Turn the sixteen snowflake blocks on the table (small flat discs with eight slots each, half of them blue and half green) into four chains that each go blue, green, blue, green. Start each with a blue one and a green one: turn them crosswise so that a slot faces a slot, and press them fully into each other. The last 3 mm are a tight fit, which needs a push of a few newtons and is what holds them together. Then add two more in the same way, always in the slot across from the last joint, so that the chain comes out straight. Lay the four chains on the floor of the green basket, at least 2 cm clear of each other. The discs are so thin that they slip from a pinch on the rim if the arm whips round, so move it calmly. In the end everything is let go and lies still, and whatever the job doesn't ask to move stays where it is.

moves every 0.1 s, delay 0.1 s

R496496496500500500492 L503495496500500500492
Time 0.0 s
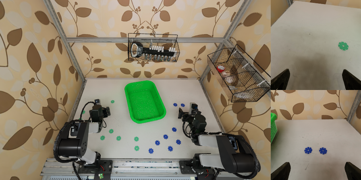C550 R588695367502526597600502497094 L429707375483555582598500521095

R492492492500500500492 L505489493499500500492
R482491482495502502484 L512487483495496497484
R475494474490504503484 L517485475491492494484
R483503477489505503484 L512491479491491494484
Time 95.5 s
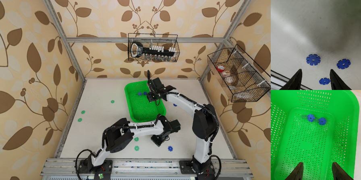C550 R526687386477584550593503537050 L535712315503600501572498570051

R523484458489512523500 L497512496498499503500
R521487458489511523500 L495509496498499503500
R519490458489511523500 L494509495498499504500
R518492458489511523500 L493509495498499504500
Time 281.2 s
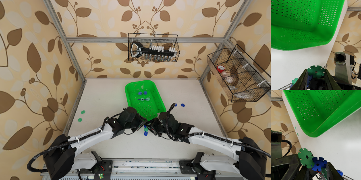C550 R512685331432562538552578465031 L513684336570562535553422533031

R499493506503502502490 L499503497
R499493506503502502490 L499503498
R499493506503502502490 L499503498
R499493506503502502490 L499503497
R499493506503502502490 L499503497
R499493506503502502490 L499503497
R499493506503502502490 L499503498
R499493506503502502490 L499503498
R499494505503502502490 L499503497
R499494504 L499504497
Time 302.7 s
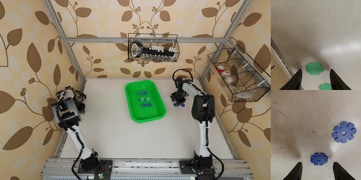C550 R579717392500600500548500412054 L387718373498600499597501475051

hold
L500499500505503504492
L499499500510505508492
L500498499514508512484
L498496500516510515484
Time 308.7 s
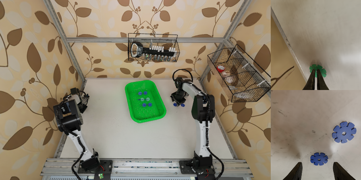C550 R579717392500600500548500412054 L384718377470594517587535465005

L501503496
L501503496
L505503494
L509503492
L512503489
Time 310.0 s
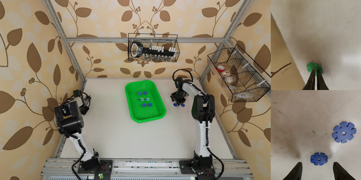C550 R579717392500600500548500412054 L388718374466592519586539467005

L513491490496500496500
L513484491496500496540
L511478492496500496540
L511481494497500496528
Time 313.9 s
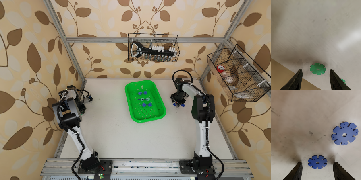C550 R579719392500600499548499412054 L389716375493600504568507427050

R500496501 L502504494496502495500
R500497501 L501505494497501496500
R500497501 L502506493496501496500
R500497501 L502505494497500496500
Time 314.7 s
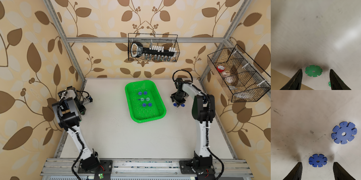C550 R579718392500600500548500412054 L390718373498600500567501426050

hold
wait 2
L498501499500507501500
L496502499500514501500
L494503498500520501500
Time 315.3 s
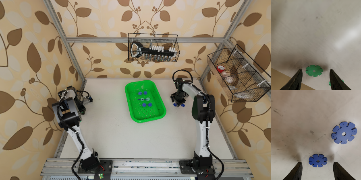C550 R579718392500600500548500412054 L390718373498600500565501424050

L493504498500524501500
L494504499500518501500
L496503500500512501500
L498502501500506501500
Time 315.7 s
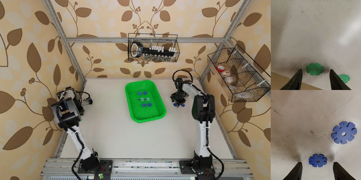C550 R579718392500600500548500412054 L388718372499600500550501413050

L499501502500503501500
L498500502
L498500502
hold
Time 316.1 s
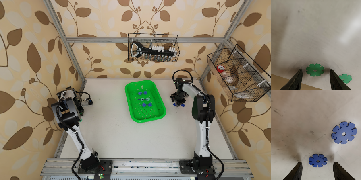C550 R579718392500600500548500412054 L388719373499600500547501412050

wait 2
R500501499
R500502499
R500503499 L499500500
R500504499 L500501500
R500506499 L500502499
R500507499 L501503498
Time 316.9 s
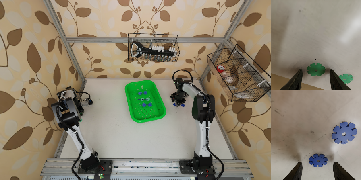C550 R579718392500600500548500412054 L388719373498600500547501411050

R500508498 L502504497
R500509497 L503505495
R500509497 L504505494
R500508496 L504505493
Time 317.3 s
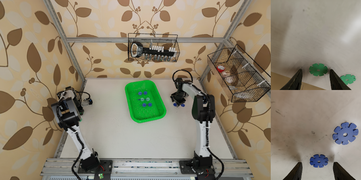C550 R579718392500600501548501412054 L387719374497600502546503412050

R500508496 L504504494
R500508496 L504504494
R500508496 L504504493
R500506497 L504504494
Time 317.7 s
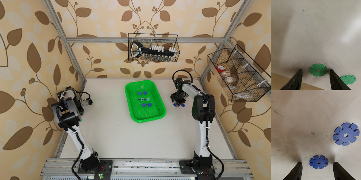C550 R579719392500600501548501412054 L387719374497600502546503412050

R500504498 L504504494
R500503499 L504504494
R500503499 L504504494
R500503499 L503504494
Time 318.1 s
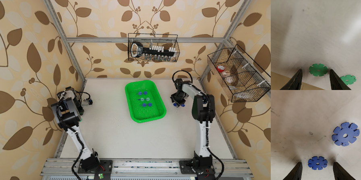C550 R579719392500600500548500412054 L387719374497600503546504412050

R500503499 L503504493
R500503499 L503504494
R500503499 L504504494
R500503499 L504504494
R500503499 L503504494
R500503499 L503504494
R500503499 L503504494
R500503499 L503504494
R500503499 L503504494
R500502499 L503501494
R500503499 L503498494
R500503499 L504498494
R500503499 L505498495
R500502499 L505500495
R500502499 L504502494
R500503499 L503503495
R500503499 L503504495
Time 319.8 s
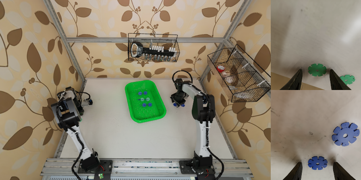C550 R579719392500600501548500412054 L387719373497600502546503412050

R500502499 L503504495
R500502499 L503504495
R500502499 L503504495
R500503499 L503504495
R500502499 L503504495
R500502499 L503504496
R500503499 L503504496
R500502499 L503504495
R500502499 L503504495
R500502499 L503504495
R500503499 L503504495
R500502499 L503504495
R500502499 L503504495
R500502499 L503504495
R500502499 L503504495
R500502499499500500492 L503504495498500499492
R500502499499500500492 L503504495498500499492
R500502500500500500484 L502504496498500499484
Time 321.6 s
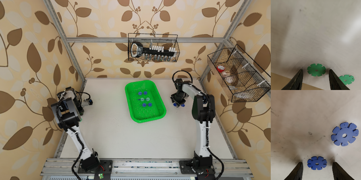C550 R579719391500600500548500412049 L388719373497600502546503412045

R500502500500500500484 L501504498499500499484
R499502500499500500484 L500504500500500500484
R499502500499500500485 L500503502500500500488
R499502500499500500488 L500503502500500500492
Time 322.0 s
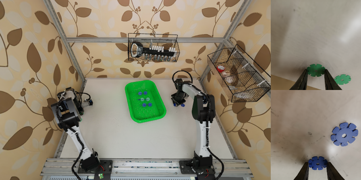C550 R579719391501600500548500412032 L388719372498600500546501411031

R500502500499500500489 L500503502500500500492
R500502500499500500492 L500503502500500500492
R500502500 L499503502
R499502501 L499503502
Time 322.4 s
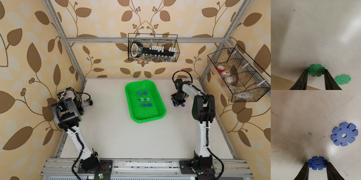C550 R579719391501600500548500412031 L388719372498600500546501411031

R500502501 L499503502
R500502501 L499500503
L498497505
R500502500 L498494505
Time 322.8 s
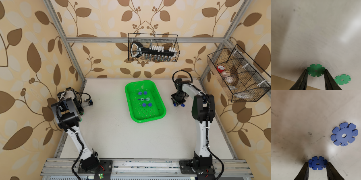C550 R579719391501600500548499412031 L388719372498600500546501411031

R500502500 L498491505
L502483503
R500502500 L507476501
L519469497501496498490
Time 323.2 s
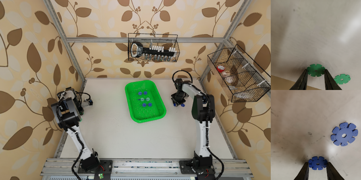C550 R579719391501600500548499412031 L388719372499600499546500411031

L531462495500493496490
L529461495502492496490
R499499500 L534459495502488494490
R500497500 L537461493502484491490
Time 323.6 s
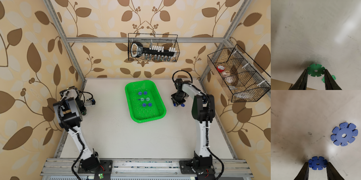C550 R579719391501600500548499412031 L396715370501600495550495413031

R500495500 L536465494501484491490
R500493500 L541465493501483489490
R500491500 L544465492501481488490
R500490501 L540466492501482489490
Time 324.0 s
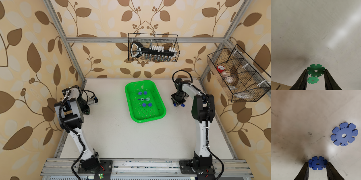C550 R579719391501600499548499412031 L405711367509599492561488421031

R499483498 L542466492501481488490
R498477495 L544466493501480488490
R498475494 L541468493501482489490
R497466485504499503490 L544467494501482488490
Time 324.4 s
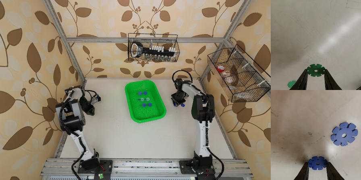C550 R579719391501600499548499412031 L418706363520597491573479435031

R494458476505498505490 L545467494501481487490
R493455475506497505490 L541469494501482488490
R489449478512496507490 L541469494501482488490
R485447478515494509490 L541470495502482488490
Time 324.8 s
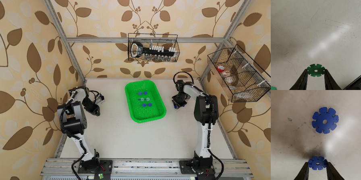C550 R579716383498600497549498413031 L428703360529595492579471446031

R483448473516493511490 L542470495502482488490
R478448475518492512490 L542470497502482487490
R476452475518492513490 L542470499503481487490
R473455474518491513490 L542471500503481487490
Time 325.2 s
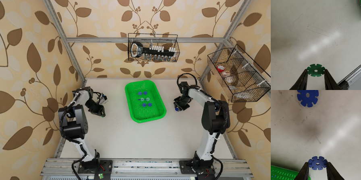C550 R576707372490599504552509415031 L440700356538592493584463460031

R471458473518491513490 L543471499503481487490
R470460473518491513490 L542470501503481487490
R469461472518491514490 L542471501503481486490
R468463473518492514490 L542471502503481486490
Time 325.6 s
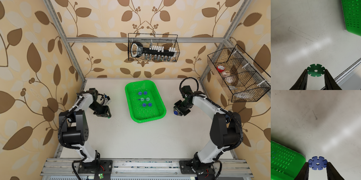C550 R569700361479597513557523421031 L451697353546589496586455475031

R467465472517492514490 L542471501503481486490
R465467472517492514490 L542470502504481486490
R464469473517493515490 L542470502504481485490
R463471474517493515490 L542470503504481485490
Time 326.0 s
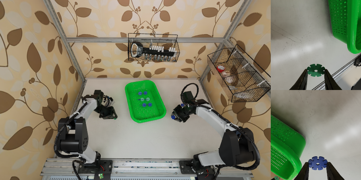C550 R560695349468592521560537429031 L463695349553585502585448491031

R462472475517494515490 L543470504503481484490
R460473476517494516490 L543470505503481484490
R460474478517495516490 L542469505503481484490
R459475479517495517490 L542468505504481484490
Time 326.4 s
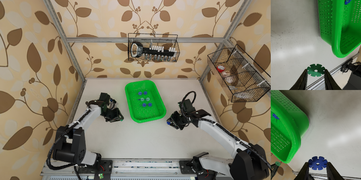C550 R550692338457586526562549439031 L475693346559581508580441507031

R458476482517496517490 L542467505504481484490
R457477484517496517490 L542467506504481484490
R457477487517497518490 L540468508505480485490
R456477492517498518490 L541468509505480485490
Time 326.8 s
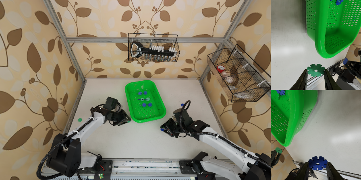C550 R537692327445579527561561449031 L487691341565575514572434521031

R455477495518499518490 L543467508506479485490
R456475498518500518490 L542466510506480485490
R458475503515502517490 L540465510507483487490
R463475508512504515490 L535465512508487489490
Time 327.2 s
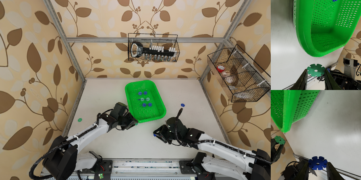C550 R525694320437572529559569459031 L499691337566572521564431533031

R467475510511504513490 L531467511509490490490
R474474509510504512490 L525469512508492491490
R477472511509504512490 L522471511508494491490
R479471513508504512490 L521471511509496491490
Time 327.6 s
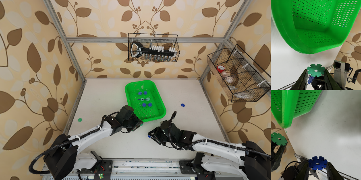C550 R517696319435569532557572461031 L507691336565571526560430538031

R480471514508503511490 L520471510509497491490
R480468513508502511490 L519471509509498492490
R481465512508501512490 L516471509508498492490
R483462513509501512490 L514472508508499492490
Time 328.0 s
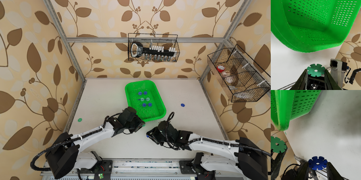C550 R516698320436570533558571460031 L510691335565570527560430538031

R485462514508501512490 L512472507508499492490
R487462514508501511490 L512473506508499491490
R488462515508501511490 L511474505508499492490
R488463512508500511490 L509475506508499492490
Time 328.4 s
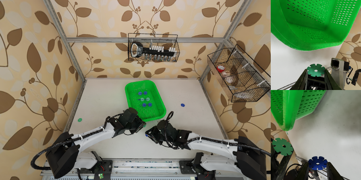C550 R514697322435569533557572460031 L511691334565570528559429539031

R490466511507500510490 L509473507508499492490
R490467509507500510490 L508472508508499491490
R490467509507500510490 L509471508508500491490
R490468508507500510490 L509471508508500491490
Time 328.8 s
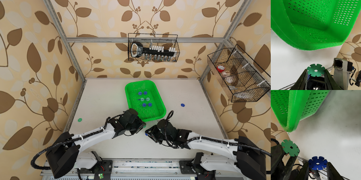C550 R514696322435568534556573460031 L511692333565571528559430539031

R490468508507500510490 L509470508508500491490
R491470507507500509490 L508473507507500492490
R493475506506500508490 L507479506506500494490
R496485503504499505490 L505486504503500497490
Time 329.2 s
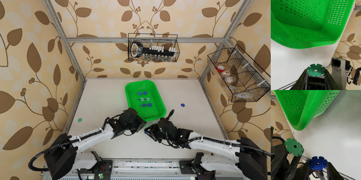C550 R512691324432563537551577463031 L512687335568566532556425536031

R499495501 L503492503
L503494502
L501497501
R500502499
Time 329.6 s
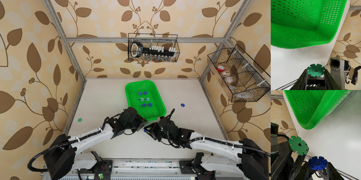C550 R511688325429560538549580466031 L513685335570563533554423534031

R500502499
R501502499
R501502500
R501502499
R501502500
R501502500
R501502500
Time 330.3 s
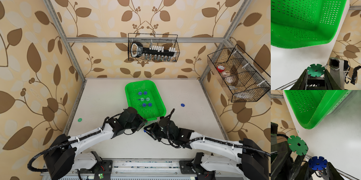C550 R511688325429560538549580466031 L513685335570563533554423534031

R501502500
R501502499
R501502499
R500501502
R500501505500501499490
R500500505
R499500505
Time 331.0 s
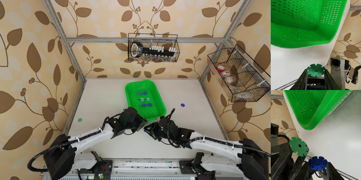C550 R512688325429560538549580466031 L513685335570564533554423534031

R498499505
R497499504
R497497504
R497497503
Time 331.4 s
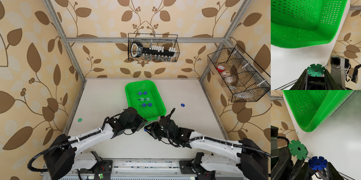C550 R512688326430560539549580465031 L513685335570564533554423534031

R497497503
R497498502
R497498502
R497498502
